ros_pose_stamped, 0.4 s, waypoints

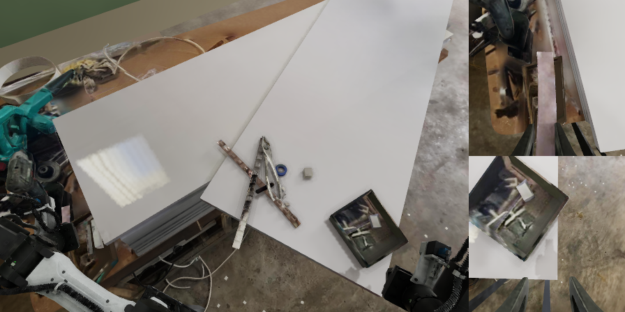R 307 -258 325, 53 -2 -85, -5 -100 -1, 42. L 62 536 266, 29 48 -83, 74 -67 -13, 20. Camera 97 52 970, 46 21 -86, 42 -91 0
right_pose: {position: {x: 0.3074, y: -0.2580, z: 0.3255}, orientation: {x: 0.961, y: -0.026, z: 0.276, w: 0.002}}
right_gripper: {position: 0.0420}
left_pose: {position: {x: 0.0616, y: 0.5358, z: 0.2660}, orientation: {x: -0.881, y: -0.372, z: -0.237, w: 0.171}}
left_gripper: {position: 0.0205}

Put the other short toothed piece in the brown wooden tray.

right_pose: {position: {x: 0.3074, y: -0.2579, z: 0.3256}, orientation: {x: 0.961, y: -0.026, z: 0.276, w: 0.002}}
right_gripper: {position: 0.0425}
left_pose: {position: {x: 0.0423, y: 0.5684, z: 0.2429}, orientation: {x: -0.874, y: -0.350, z: -0.264, w: 0.208}}
left_gripper: {position: 0.0145}
